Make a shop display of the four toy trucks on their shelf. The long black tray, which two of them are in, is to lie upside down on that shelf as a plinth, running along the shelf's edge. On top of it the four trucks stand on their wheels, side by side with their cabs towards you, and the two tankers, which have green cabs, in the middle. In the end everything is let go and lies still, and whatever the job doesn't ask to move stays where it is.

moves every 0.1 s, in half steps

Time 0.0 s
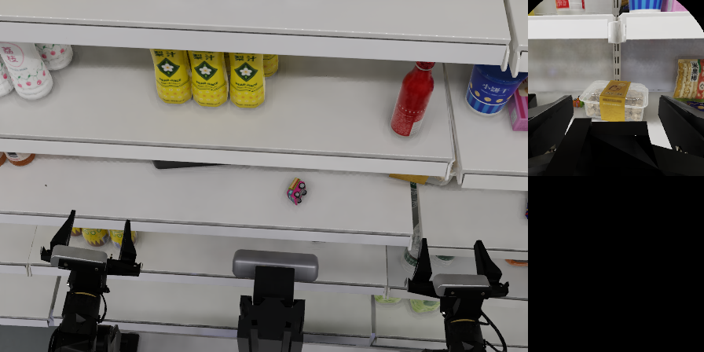C562 R578757356504509600400498504084 L431755367506508599404473508085

R493494511498496502500 L505496508496502498495
R486486521498494502500 L511494517494504495495
R475494534492488505500 L516504529487506493491
R467500543490484505500 L521508536485508491491
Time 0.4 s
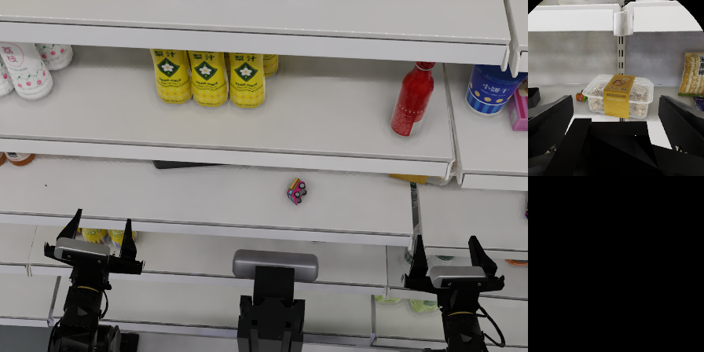C562 R576759360500515599400498500084 L432759370508517598404474512076

R460508545488482505500 L523512540485508487491
R456512546488480505500 L525514542485508487492
R449520542488478505500 L529516542487510485491
R447524540487478507500 L531520540487510485491
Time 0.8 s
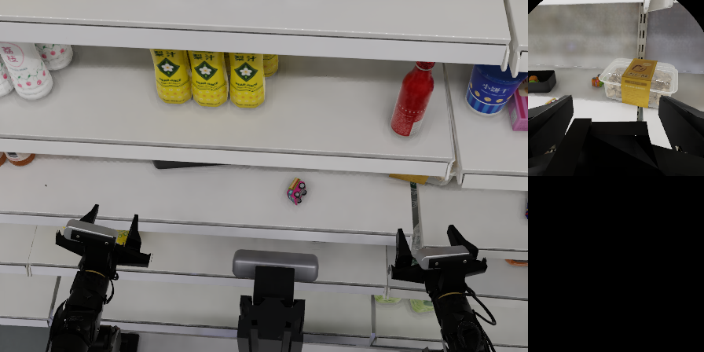C562 R569765366488527596401495489084 L435767375513530595404480519063

R443528539487478507500 L533522537487508483491
R441532537487480507500 L533526537486506481492
R437528537489482507500 L537534533484504481491
R437526539489486509500 L537536531484502481492
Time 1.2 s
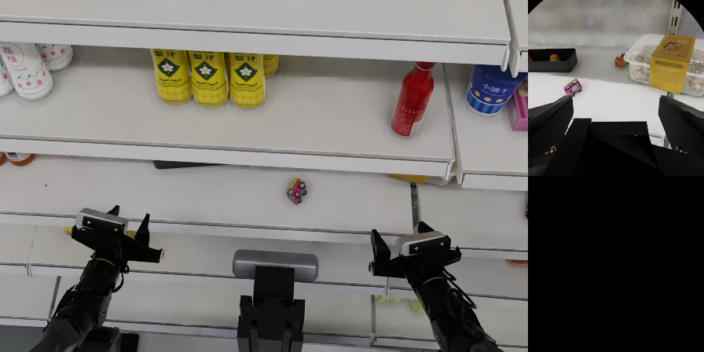C562 R560773369476538589403489479084 L440774378519540589404490525052

R437526543489492507500 L538544525483498485495
R433528546489496507500 L540548521481494487500
R430532548490504503500 L538542521485490491500
R428532548490510501500 L536532523487486493500
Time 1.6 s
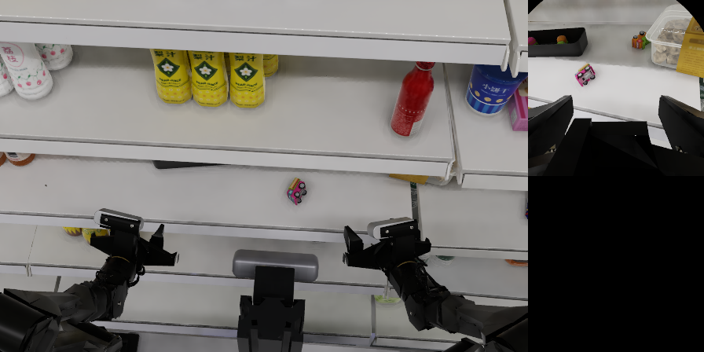C562 R547784376472550582404484477084 L446789379520556580403500524047

R425532542494516496500 L534514527496488494500
R427532538496520494500 L534504529500488494500
R424528528497524492500 L528492524504492494500
R422526522497526492500 L522482522507496493500
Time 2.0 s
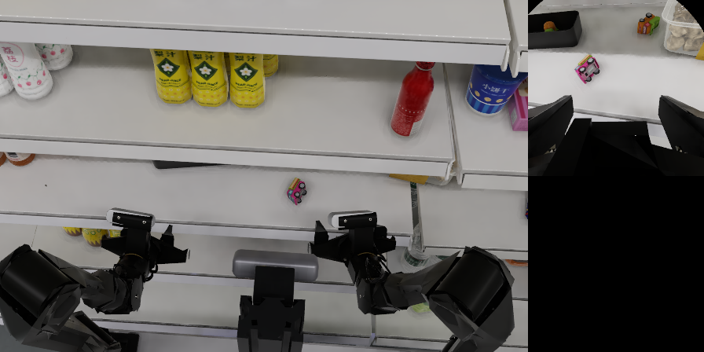C562 R537792381483556581402488488084 L449793380515560578402500518047

R417526513499530492500 L518478519509498493500
R414528507499532492500 L518478519510500495500
R418522505499530492500 L517476517507502493500
R424518504497528492500 L517478517507502493500
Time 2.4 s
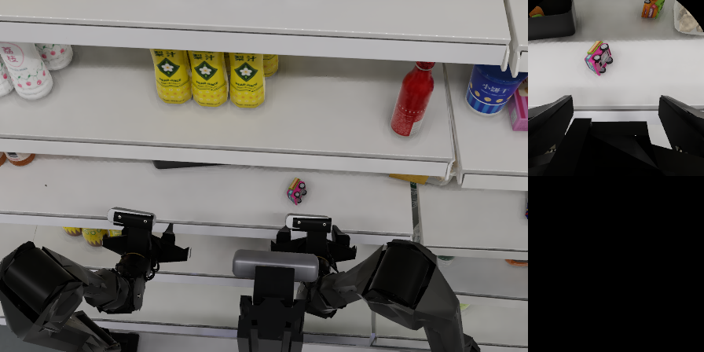C562 R522802382504559581400497508084 L449792381514559579402500518047

R438506507500522494500 L513480513506502496500
R449498510500516496500 L509488507
R467484509502508500500 L504492504
R476474506
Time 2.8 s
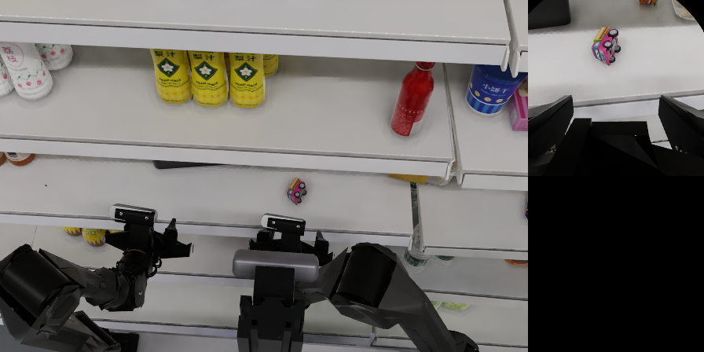C562 R516806383517560579402503519084 L451790382516557581402502518047

R482468505504496506500
R482468505505494508500
R481468508505492508500
R481468508505492508500
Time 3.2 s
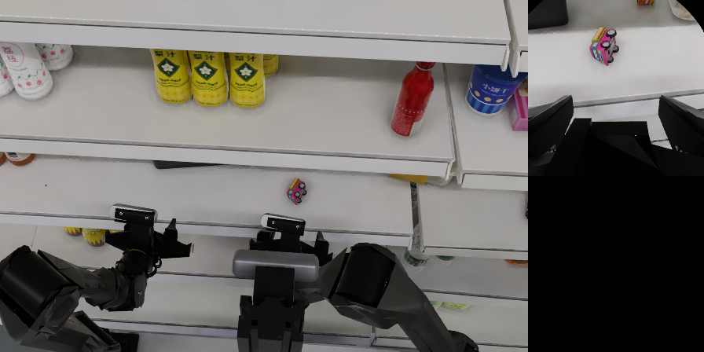C562 R516806383518559578402503520084 L451790382516557580402502518047

R482470505505494508500
R486478503502494506500
R490488501
R496496500
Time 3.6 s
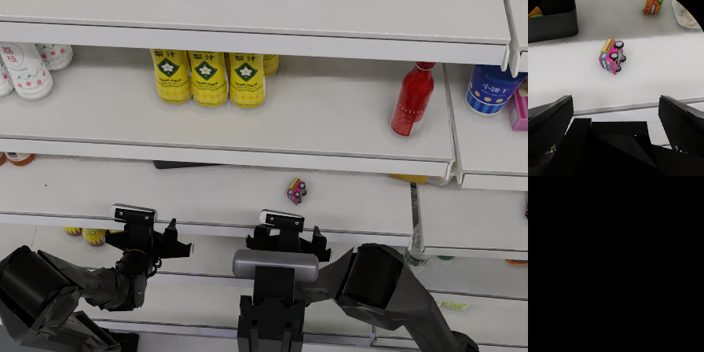C562 R514802384514558580402500518084 L451790382516557580402502518047

hold
hold
hold
hold
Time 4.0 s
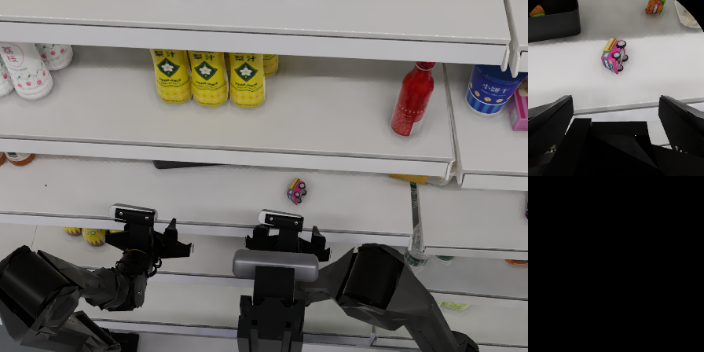C562 R514802384514559580401499517084 L451790382516557580402502518047

hold
R505506538508512497495
R508512576518522495495
R515516607522528494491
R522518619523530492491
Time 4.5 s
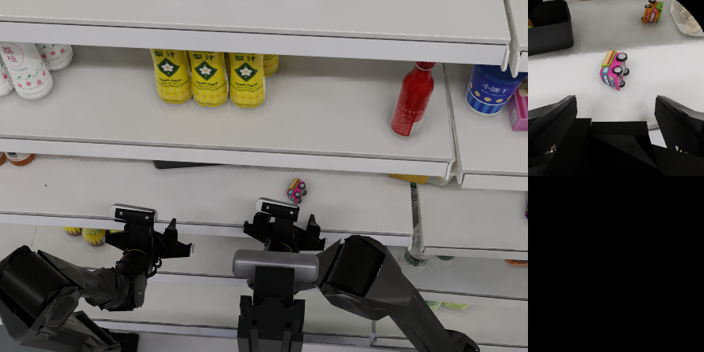C562 R514806395523553582404501526075 L451790382516557580402502518047

R524518600518520495491
R524518578512512497492
R518512551506506500495
R509506535504504502500
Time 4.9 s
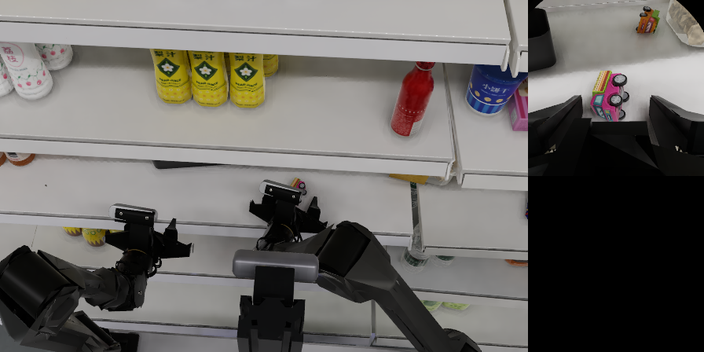C562 R518810406529549582405503532066 L451790382516557580402502518047

R502500522
R499496514
R499496510
R501496510
R501496510
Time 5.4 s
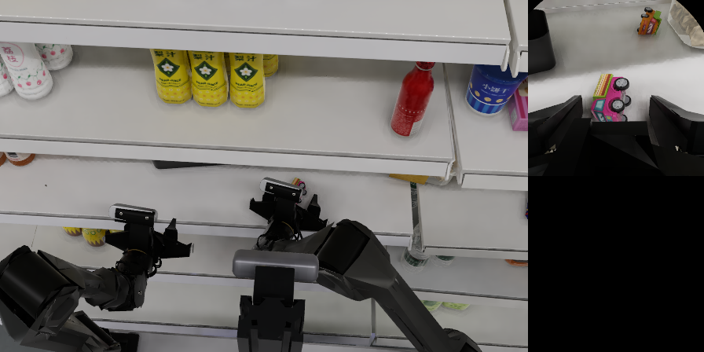C562 R518810407529548582405502532066 L451790382516557580402502518047

R501496508
R500496506502502502495
R500496504502500502495
R500496504502500502491
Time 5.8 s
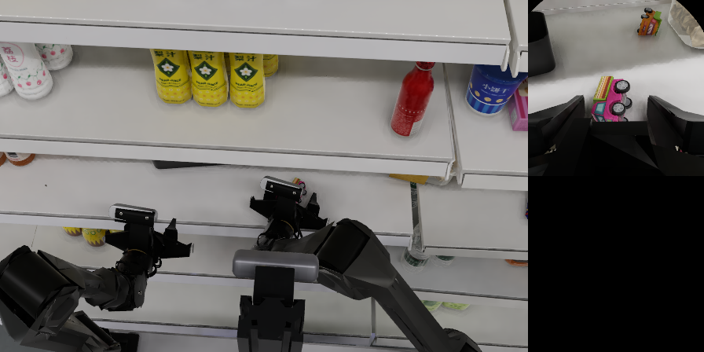C562 R518810408529548583405501533060 L451790382516557580402502518047

R500496502502500502491
R500498500502500500491
R500498500500500500491
R500498500500500500491
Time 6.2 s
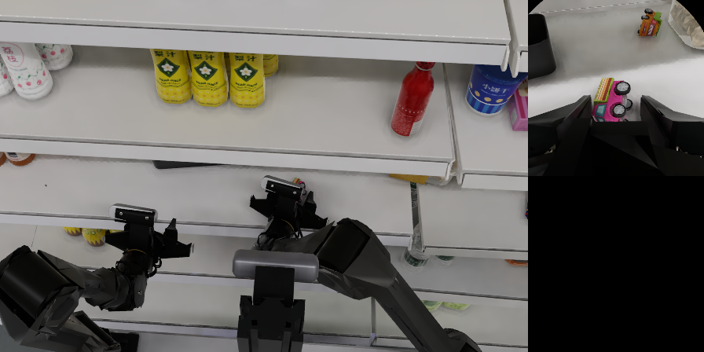C562 R518810408529548583405501533046 L451790382516557580402502518047

R500498500500500500491
R500498500500500500491
R500498500500500500491
R500498500500500500491
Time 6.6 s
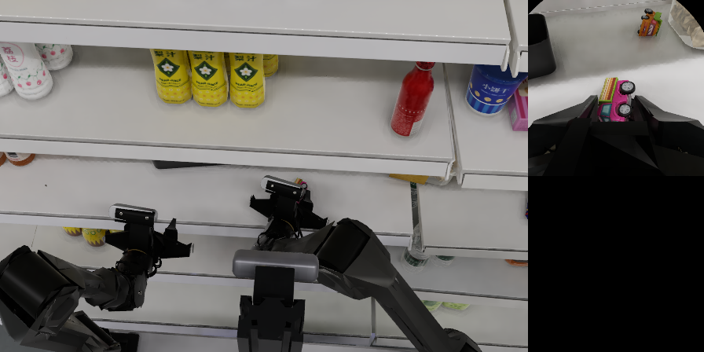C562 R518810408529548583405501533034 L451790382516557580402502518047

R500500500500500500491
R500500500500500500491
R500500500500500500491
R500500500500500500495
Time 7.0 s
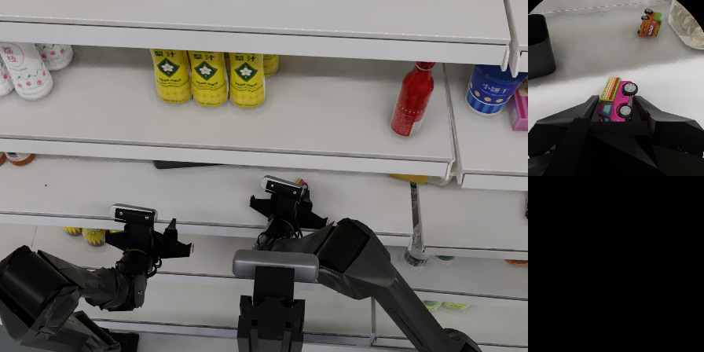C562 R518810408529548583405501533032 L451790382516557580402502518047

R500500498500500500495
R497482492500500500495
R497464486500500500505
R492456475
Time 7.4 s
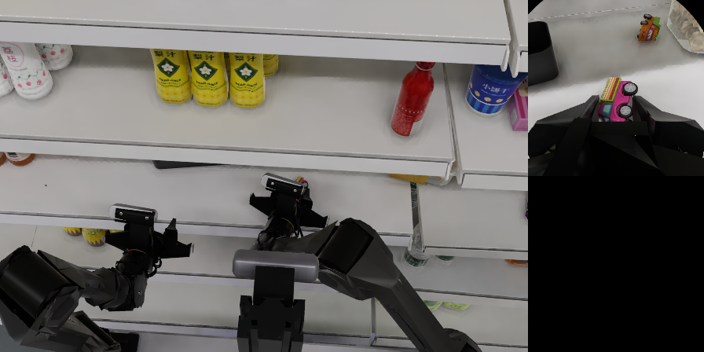C562 R518807408529548583406499533032 L451790382516557580402502518047

R491456463
R509474465498490496500
R530488472498480494500
R554498478496466494500
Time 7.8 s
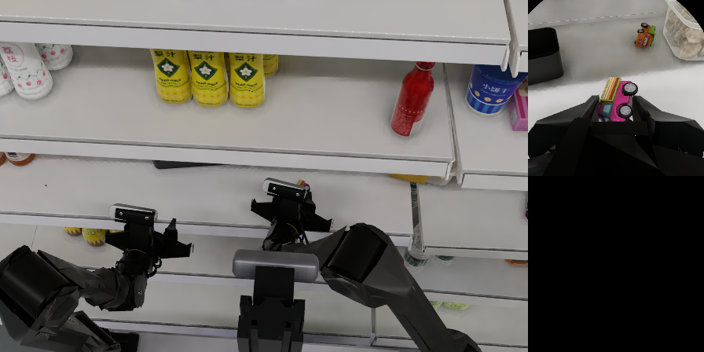C562 R518802403526548584404501529032 L451790382516557580402502518047

R563502481496456498500
R567502483494452500500
R563502481494452500500
R559502479494456500500
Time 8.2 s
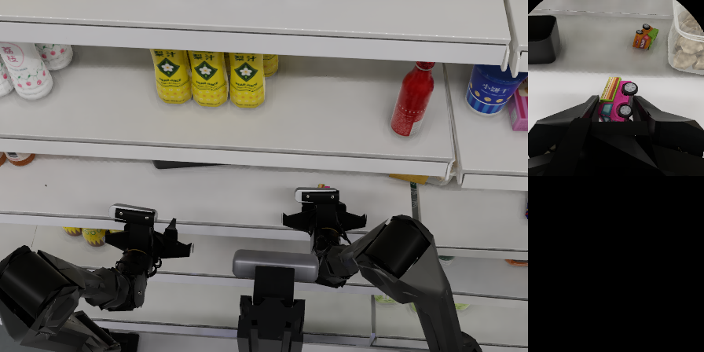C562 R530801400504551586400502503032 L451790382516557580402502518047

R556502477494460498500
R551506482494466498500
R545510484494470498500
R533514491496478500500
